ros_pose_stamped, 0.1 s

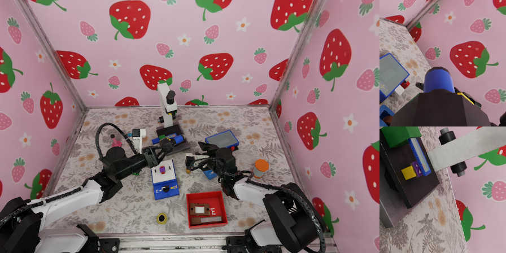R 346 -112 150, 81 52 -27, 44 -23 87, 53. L 288 25 243, 55 -83 -6, -54 -41 73, 56. Camera -141 -67 884, 64 -1 -77, -2 -100 -1
right_pose: {position: {x: 0.3459, y: -0.1122, z: 0.1501}, orientation: {x: 0.530, y: 0.597, z: 0.580, w: 0.163}}
right_gripper: {position: 0.0526}
left_pose: {position: {x: 0.2883, y: 0.0254, z: 0.2433}, orientation: {x: 0.725, y: -0.057, z: 0.424, w: 0.540}}
left_gripper: {position: 0.0562}

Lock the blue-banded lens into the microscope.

right_pose: {position: {x: 0.3316, y: -0.0900, z: 0.1995}, orientation: {x: 0.408, y: 0.596, z: 0.656, w: 0.221}}
right_gripper: {position: 0.0533}
left_pose: {position: {x: 0.2885, y: 0.0233, z: 0.2530}, orientation: {x: 0.714, y: -0.060, z: 0.432, w: 0.548}}
left_gripper: {position: 0.0149}
